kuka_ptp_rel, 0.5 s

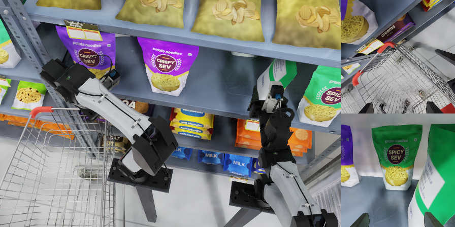R joints 16 40 9 27 8 1, 293 -144 205, 99 15 -7, 14 -99 -1, 62. L joints 64 67 70 -83 17 97, 133 364 216, 35 4 -94, -53 -82 -23, 60. Camera -294 43 1095, 45 9 -89, 20 -98 0

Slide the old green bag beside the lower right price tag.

R: PTP_REL {A1 -25.20, A2 1.67, A3 0.80, A4 0.14, A5 -15.24, A6 -1.35}
R: GRIP(60.3)
L: GRIP(60.0)
